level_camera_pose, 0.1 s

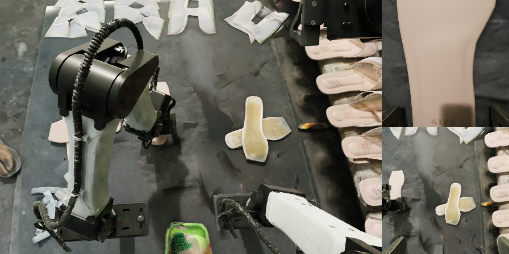R 210 246 235, -1 88 47, 100 -2 6, 94. L -101 731 245, -2 94 35, 100 0 7, 93. Camera 749, 3 95 30, 100 -3 0
R552562309499588547600498506094 L475683311498594535600500507093

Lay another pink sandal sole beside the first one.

R552561309 L475678310498594534600500507094
